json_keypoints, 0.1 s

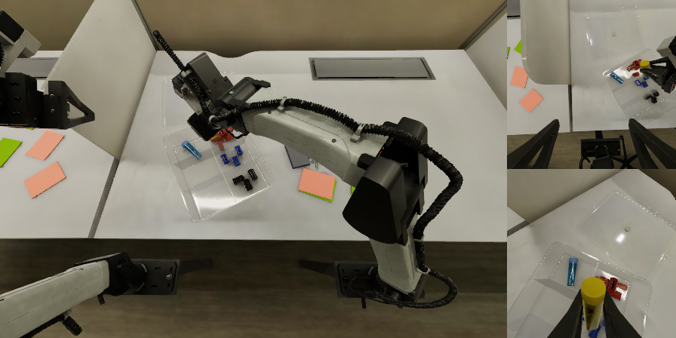R 389 153 130, 42 51 -75, 78 -62 2, 25. L 275 348 296, 46 -2 -89, -3 -100 1, 94. Camera 57 5 554, 41 1 -91, 1 -100 -1
{"right": {"points": [338.6, 91.8, 220.2, 371.7, 166.9, 129.8, 406.5, 139.1, 130.5]}, "left": {"points": [220.3, 350.1, 402.8, 273.9, 290.7, 296.8, 276.8, 404.6, 295.6]}}

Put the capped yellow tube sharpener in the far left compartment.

{"right": {"points": [342.6, 138.6, 192.3, 379.7, 214.5, 105.4, 407.8, 195.5, 107.4]}, "left": {"points": [220.2, 350.0, 402.9, 273.8, 290.6, 296.9, 276.8, 404.5, 295.8]}}
